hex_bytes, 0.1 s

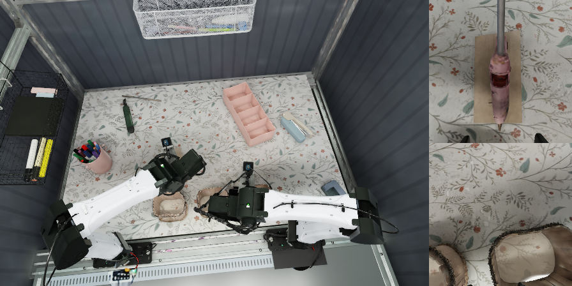R 83 781 230, 8 83 56, 100 -3 -9, 32. L -159 789 319, -19 82 55, 96 4 28, 45. Camera 936, -2 88 47, 100 2 0

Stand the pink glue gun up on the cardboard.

done
